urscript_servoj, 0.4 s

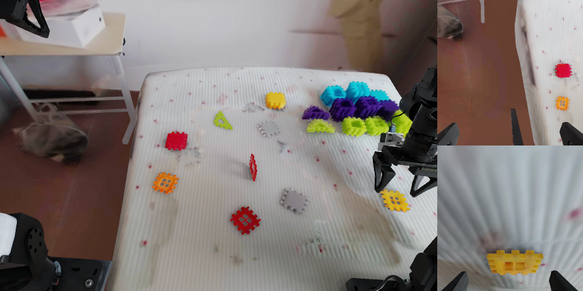R joints -14 107 63 -65 3 -9, 227 -375 28, -32 3 -95, -8 -100 0, 76. L joints 13 77 99 -84 7 12, 276 350 321, 47 -2 -88, -3 -100 1, 95. Camera -99 22 501, 67 1 -75, 5 -100 3
servoj([-0.2396, 1.8657, 1.0994, -1.1374, 0.0525, -0.1533]) # right
rq_move(50) # right
servoj([0.2189, 1.3450, 1.7258, -1.4747, 0.1238, 0.2087]) # left
rq_move(0) # left

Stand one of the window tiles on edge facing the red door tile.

servoj([-0.2494, 1.8656, 1.1008, -1.1566, 0.0547, -0.1684]) # right
